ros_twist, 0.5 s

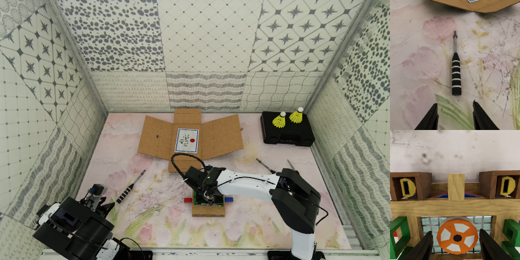R 222 -1 39, 20 0 -98, -1 -100 0, 57. L 192 398 71, 68 -40 -62, -50 -86 0, 42. Camera -109 49 882, 64 1 -77, 0 -100 0

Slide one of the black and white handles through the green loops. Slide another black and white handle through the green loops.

right_twist: {linear: {x: 0.003, y: -0.018, z: 0.121}, angular: {x: 0.03, y: -0.08, z: 0.13}}
right_gripper: {position: 0.056}
left_twist: {linear: {x: 0.000, y: 0.000, z: 0.000}, angular: {x: 0.00, y: 0.00, z: 0.00}}
left_gripper: {position: 0.042}
